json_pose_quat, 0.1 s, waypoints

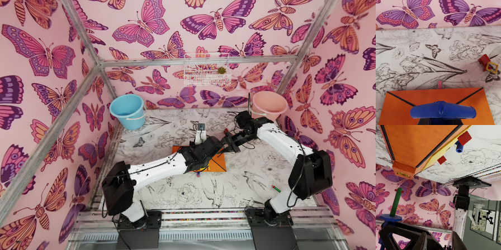R 260 -76 208, -15 80 -58, -91 -34 -23, 24. L 309 7 226, 87 -6 -50, -7 -100 1, 15. Camera -118 65 872, 63 0 -78, -2 -100 -2
{"right": {"position": [0.260, -0.076, 0.208], "rotation": [0.340, -0.756, 0.464, 0.311], "gripper": 0.024}, "left": {"position": [0.309, 0.007, 0.226], "rotation": [0.021, 0.865, -0.027, 0.501], "gripper": 0.015}}

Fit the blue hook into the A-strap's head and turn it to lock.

{"right": {"position": [0.283, -0.078, 0.222], "rotation": [0.353, -0.793, 0.452, 0.205]}, "left": {"position": [0.309, 0.013, 0.208], "rotation": [0.011, 0.865, -0.016, 0.501], "gripper": 0.000}}
